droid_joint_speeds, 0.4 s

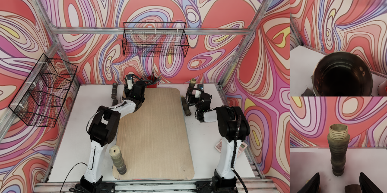R joints 1 123 60 48 1 0, 563 -296 103, 97 -1 -24, -1 -100 0, 65. L joints -27 128 92 15 -51 -18, 579 157 173, 87 43 -24, 45 -89 1, 36. Camera -112 61 894, 63 -2 -78, -2 -100 1

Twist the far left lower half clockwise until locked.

[0.00, 0.00, 0.00, 0.00, 0.00, 0.00, 0.27, 0.17, -0.17, -0.39, 0.42, 0.78, 0.33, 0.64]
